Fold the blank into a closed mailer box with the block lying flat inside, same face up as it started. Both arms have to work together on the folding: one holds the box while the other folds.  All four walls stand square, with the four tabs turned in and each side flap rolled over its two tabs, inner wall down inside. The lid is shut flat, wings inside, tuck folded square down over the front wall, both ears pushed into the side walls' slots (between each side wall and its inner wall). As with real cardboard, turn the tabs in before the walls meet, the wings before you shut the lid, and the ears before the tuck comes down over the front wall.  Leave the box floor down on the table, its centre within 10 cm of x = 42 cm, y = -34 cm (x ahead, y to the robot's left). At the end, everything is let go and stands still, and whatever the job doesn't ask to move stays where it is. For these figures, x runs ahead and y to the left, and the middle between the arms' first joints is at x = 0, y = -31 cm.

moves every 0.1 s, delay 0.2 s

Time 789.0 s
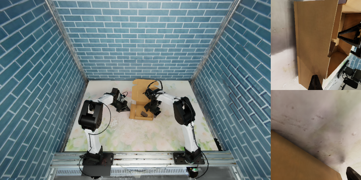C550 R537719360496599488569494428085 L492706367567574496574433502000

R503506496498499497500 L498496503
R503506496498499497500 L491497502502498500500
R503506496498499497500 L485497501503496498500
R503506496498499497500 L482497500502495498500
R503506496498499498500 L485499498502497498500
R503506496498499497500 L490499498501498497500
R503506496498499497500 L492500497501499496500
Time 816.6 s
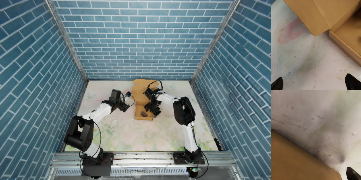C550 R537719360496599488569494428085 L481693378535573559565526429091

R503506496498499497500 L517487530519530493500
R504506496498499497500 L518488533520529491500
R503506496498499497500 L517483534522528490500
R503506496498499497500 L518478535524528489500
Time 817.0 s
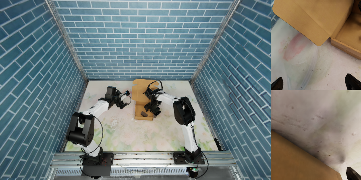C550 R537719360496599488569494428085 L481693385552565556548532418091

R503506496498499497500 L517477534525528489500
R504506496498499497500 L516479533524528489500
R503506496498499497500 L515481530524528489500
R503506496498499497500 L513483529523528489500
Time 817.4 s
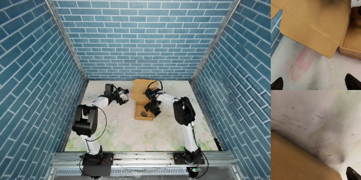C550 R537719360496599488569494428085 L484692395568551552533542416091

R504506496498499497500 L512484527523528489500
R504506496498499497500 L511485525522528490500
R504506496498499497500 L510486523522528490500
R503506496498499497500 L510488521521528490500
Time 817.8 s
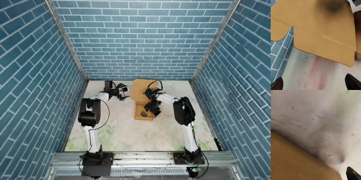C550 R537719360496599488569494428085 L486691407583536543518555419091

R503506496498499497500 L509495518517525490500
R503506496498499497500 L508502515513523491500
R503506496 L509511512507517493500
R503506496498499497500 L510516511504512495500
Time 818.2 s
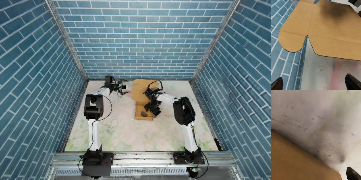C550 R537719360496599488569494428085 L489689417593523530506570429091

R504506496498499497500 L507514504501508496500
R503506496498499498500 L511509500500506497500
R503506496498499497500 L515504497500505497500
R503506496498499497500 L518500497501505497500
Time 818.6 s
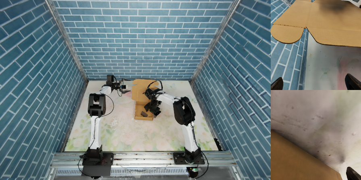C550 R537719360496599488569494428085 L491693421595520525503571430091

R503506496498499497500 L518501497501504497500
R503506496498499497500 L514502498500503497500
R503506496498499497500 L511503499500502498500
R503506496498499497500 L509506499
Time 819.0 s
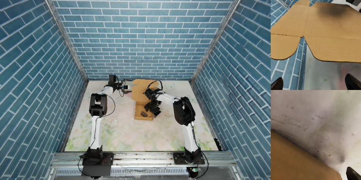C550 R537719360496599488569494428085 L496692420596519523502572431091

R503506496498499497500 L509507499
R503506496498499497500 L510507498
R504506496498499497500 L507508498
R504506496498499497500 L504508498
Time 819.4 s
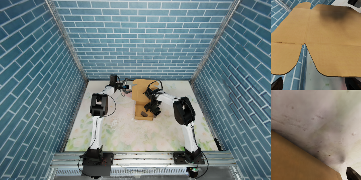C550 R537719360496599488569494428085 L499691420596518523502573431091

R504506496498499497500 L502508499
R503506496498499497500 L500508499
R503506496498499497500 L500507499
R503506496498499497500 L500508499
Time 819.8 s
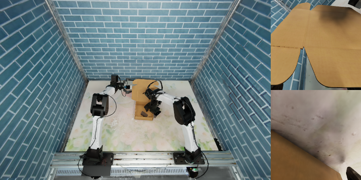C550 R537719360496599488569494428085 L500691420596518523503573431091

R503506496 L500508499
R504506496498499497500 L501508499
R504506496498499497500 L500508499
R503506496498499497500 L500507499
R503506496498499497500 L501508499
R503506496498499497500 L501508499
R504506496498499497500 L501508499
R504506496498499497500 L501508499
R504506496498499497500 L500507499
R503506496498499497500 L501508498
R503506496498499497500 L500508498
R503506496498499497500 L500507498
R503506496498499497500 L500507498
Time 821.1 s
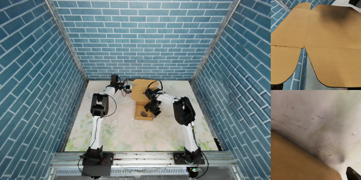C550 R537719360496599488569494428085 L500691420596518523503573432091

R503506496498499498500 L500507498
R504506496498499497500 L500507498
R503506496498499497500 L500507498
R503506496498499497500 L500506498
R503506496498499497500 L500503498
R503506496498499497500 L500500498
